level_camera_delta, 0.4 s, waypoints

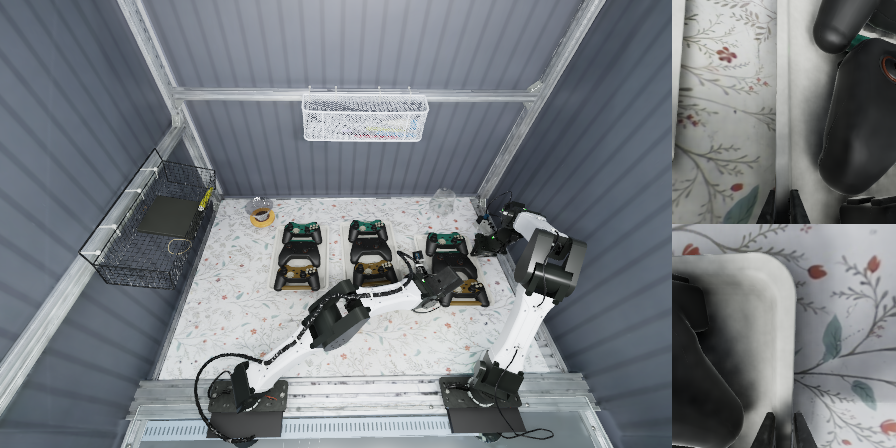R 504 832 554, -23 96 18, 97 24 -1, 11. L 297 824 431, 30 74 60, 93 -38 1, 8. Camera 867, 0 77 64, 100 0 0

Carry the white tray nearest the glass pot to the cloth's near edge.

R488490405504499496489 L489495399502498496492
